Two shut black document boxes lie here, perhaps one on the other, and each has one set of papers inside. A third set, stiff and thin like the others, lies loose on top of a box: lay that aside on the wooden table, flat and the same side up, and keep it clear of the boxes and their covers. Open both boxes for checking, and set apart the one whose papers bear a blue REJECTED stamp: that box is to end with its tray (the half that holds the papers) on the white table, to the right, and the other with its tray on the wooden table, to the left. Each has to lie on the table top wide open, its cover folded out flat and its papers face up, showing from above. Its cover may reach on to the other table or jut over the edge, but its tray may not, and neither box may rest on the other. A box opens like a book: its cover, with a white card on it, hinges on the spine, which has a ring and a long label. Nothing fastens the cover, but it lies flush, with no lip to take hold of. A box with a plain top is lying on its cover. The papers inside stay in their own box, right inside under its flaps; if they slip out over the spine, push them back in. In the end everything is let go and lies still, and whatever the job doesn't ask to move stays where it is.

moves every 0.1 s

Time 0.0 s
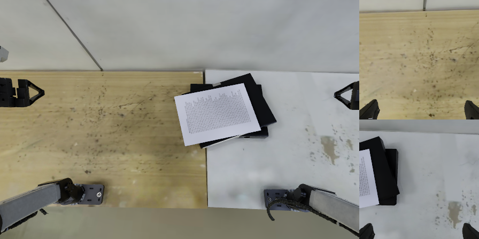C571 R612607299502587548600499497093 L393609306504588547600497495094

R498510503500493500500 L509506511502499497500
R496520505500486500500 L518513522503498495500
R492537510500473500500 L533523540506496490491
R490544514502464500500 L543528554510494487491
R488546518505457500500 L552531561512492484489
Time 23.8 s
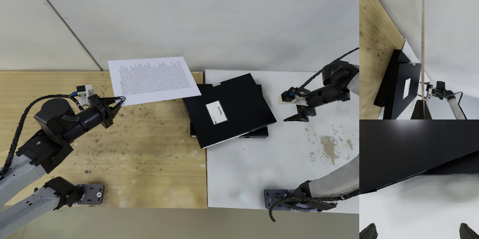C571 R604669314453588504506499600087 L453632311566532568521405524001

L476504492496507503500
L474501493497507503500
L465495496498505502500
L475492496500505501500
L477492494500506501500
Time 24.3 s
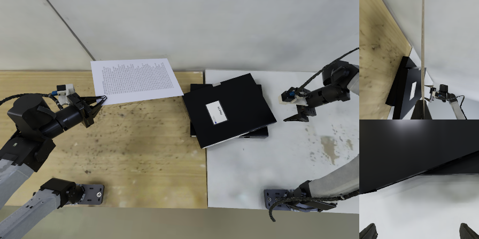C571 R604669314453588504506499600087 L439632311564536568524407527001

L474496492499506501500
L464497493498504502500
L475496493499504501500
L478500492498505500500
L476504491497504499500
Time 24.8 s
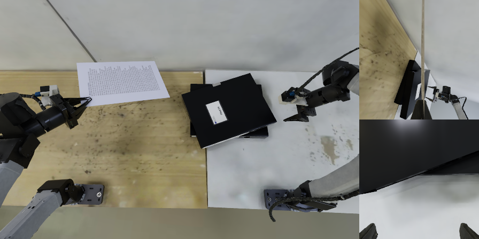C571 R604669314453588504506499600087 L425633311562539568525408530001

L466507493496502499500
L474506495496503499500
R496510498499500500500 L476505492497503499500
R493520495498501500500 L474504488499502498500
R489530493497501501500 L465503487500500498500
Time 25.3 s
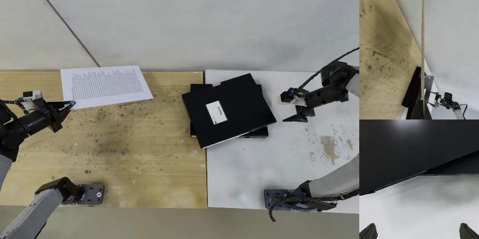C571 R603672313452588503506500600087 L410637309557543571524410535001

R489527492497501501500 L476501489
R489523497 L479502488501502497500
R488519501 L477503485502501497500
R485520502 L469505483503497496500
R487516501 L479502487502499496500
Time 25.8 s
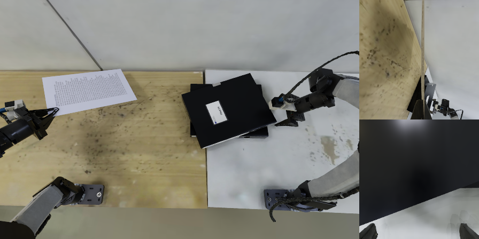C571 R599680312452588501507503600087 L395641305550544575522410538001

R487508502 L483503486504500496500
R486500503503501500500 L480504484505499496500
R484496503504501501500 L475505483505496495500
R481495501504500501500 L475508480505495494500
R480492502505500501500 L477508479507495494500
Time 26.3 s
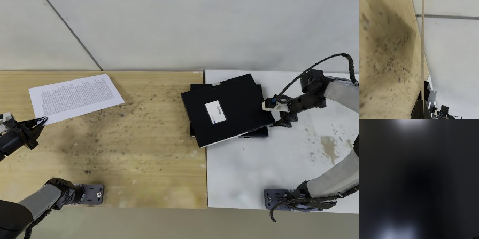C571 R594682312453588500507503600087 L383646299543542580518409538001

R481490504505501501500 L482505482507496494500
R478490503505502501500 L483507481508495494500
R475491502504503501500 L483508480509494494500
R477492500504503502500 L486506483509494494500
R472492501504504501500 L487510483509494494500
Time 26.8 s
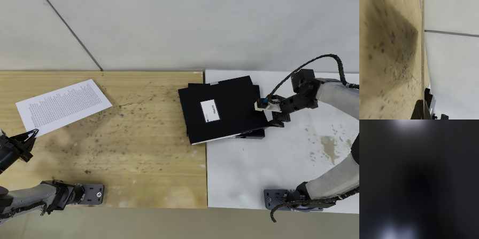C571 R587681312454589502508502600087 L372654291536538585513407536001

R468493501504504501500 L487512482510493494500
R471493501504504501500 L490510484509493493500
R467494502505505500500 L493515487508494494500
R463495503505507498500 L495518490509495497500
R456494505505508499500 L500523493503497497514
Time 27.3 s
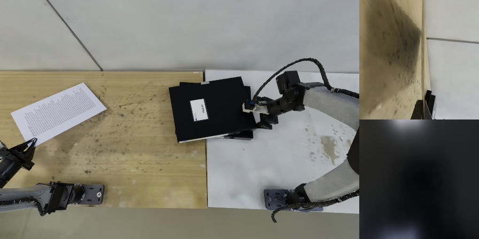C571 R574682310456590503512503599087 L367662285530532590510405530002

R452492507506509500500 L505526496496499498507
R464492508506508501500 L507518499494501500500
R465493512506509502500 L505517500493500499500
R463494516506509502500 L503517500493499498500
R464495517506508502500 L504518499493499496500
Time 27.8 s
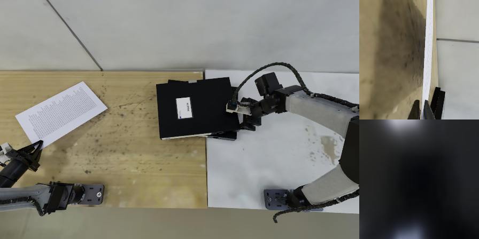C571 R560682310459591505518503598087 L367669284528537589514407534006

R458495517506508503500 L504523498491499496507
R456496518505508503500 L505527497489499496507
R463496517505507503500 L506525497490499494500
R459494517506507503500 L506524498491498494505
R457494517506508503500 L506526498491498495500
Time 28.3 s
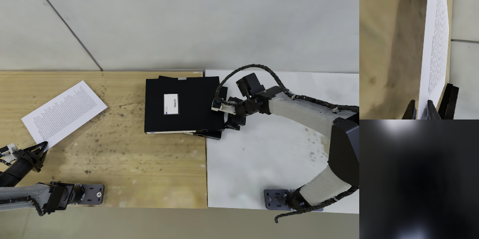C571 R547682311460591507524503597087 L366676284527546585518411542015

R464494517506507503500 L507522498492498494500
R465493517506506503500 L500514491495498494500
R467493518506506503500 L493509483496497495500
R484488513506505504500 L493506476496498495500
R500484507506503505500 L495504472496500495500
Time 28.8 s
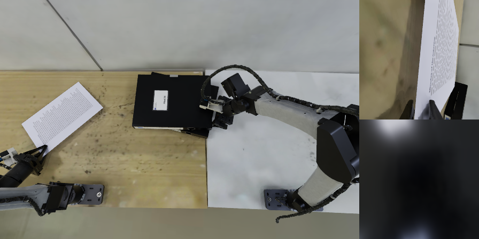C571 R536682313461591510529502596087 L362681280523550584518414547018

R508470504506502505500 L502496468497502494500
R506458503506500506500 L508490467497503493500
R501455506506499506500 L513489473498504492500
R499450505505498505500 L514477469499505491500
R498446504504497505500 L512466463500505490500
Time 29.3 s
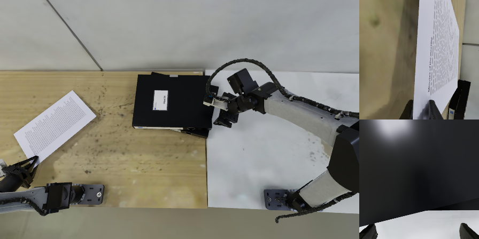C571 R538673312460591512531502595087 L358678268520554582521416550018

R499456502504497504500 L512469471500504490500
R500466502504498504500 L517477485502505489500
R500480500504498503500 L523485499503505488500
R500487502503499503500 L520487503504503488500
R498486504505499504500 L515489504504501489500
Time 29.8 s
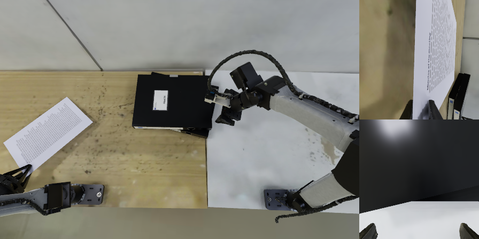C571 R539667312459591511530502595087 L358674261523555580522417551018

R498486505505499504500 L512490504503500490500
R497486506505499504500 L511490504503499490500
R497486506505499504500 L511490504503499490500
R497486506506499504500 L511490504503499490500
R497485506506499504500 L511490504503499490500
R497485507506499504500 L511490504503499490500
R497485507506499505500 L511490504504499490500
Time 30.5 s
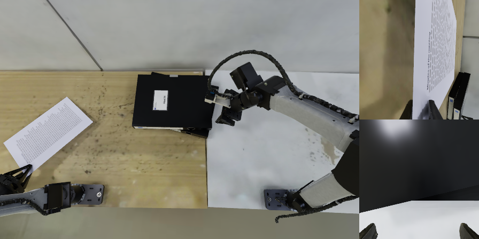C571 R539667311460591510530503595087 L358674261524555580522417551018

R497485507506499505500 L510490504504499490500
R497485507506499504500 L509491504503499491500
R497485507506499504500 L508491503503499492500
R497485507506499504500 L508492503503499492500
R497485507506499504500 L508492503503499492500
R497485507506499504500 L508492503503499492500
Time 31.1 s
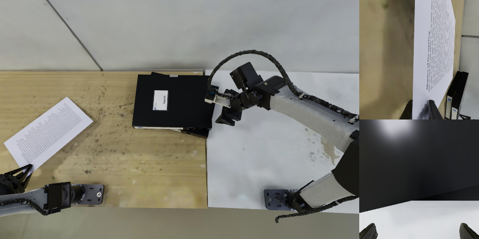C571 R539666311459591510530502595087 L359673261525554580521416551018

R497486507506499504500 L507492503503499492500
R497488506505499504500 L507492503503499492500
R497494504503499503500 L507492503503499492500
R498498502 L507492503503499492500
R499500502 L507492503503499492500
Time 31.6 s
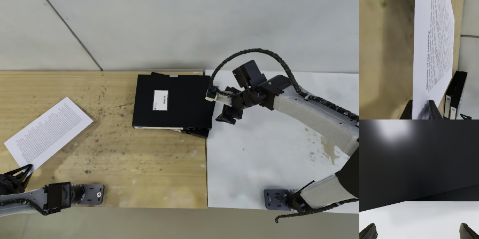C571 R538663312457589513529500596087 L360673261526554580519416550018

R499500502 L506493503503499493500
R499500502 L504495502502499495500
R499500502 L502496502502499497500
R498500502 L501497502
R499500502 L500498502
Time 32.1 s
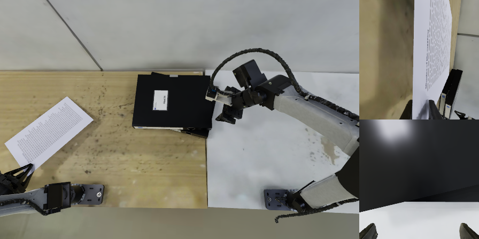C571 R538663313456589514529499596087 L361672262528552581516415549018

L500498502
L500498501
L500498502
L506504512497498501525
L512509523492498503525
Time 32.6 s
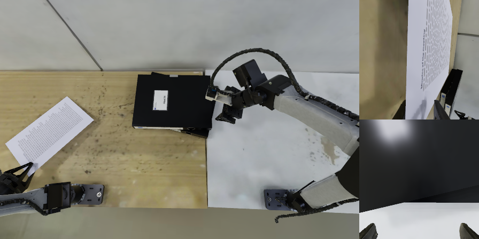C571 R538663313456589514529499596087 L363673263530553579516415551035

L513515523485498506527
L504518515479497509514
L492519505477494510517
L489521498476493509510
L485516485480493506507
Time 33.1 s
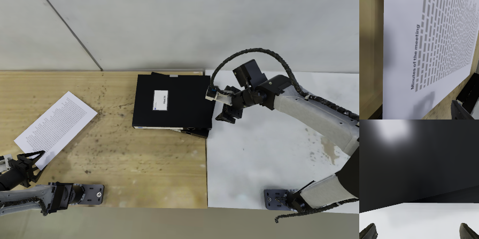C571 R538663313456589514529499596087 L367676269526572564525430568065

L482511474484494503500
L480507468488495503500
L480504469491498504500
L488503478493501504500
L490493478496502504500
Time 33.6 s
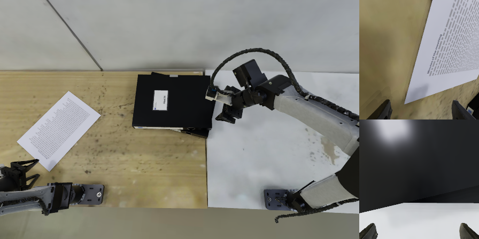C571 R538663313456589514529499596087 L361678260521580557522440577067

L488483475498501504500
L489484479499500503500
L495491488
L504498496499503500500
L504501498
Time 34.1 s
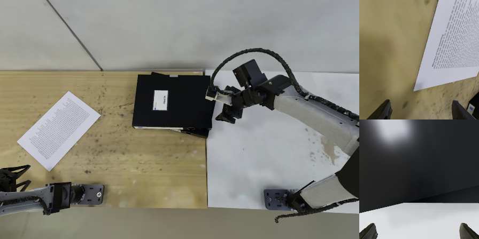C571 R538663313456589514529499596087 L358673255519580556524441577067

L501501498
L500502498
L499502498
L499502498
L499502498
L499502498
L499502498
L499501499
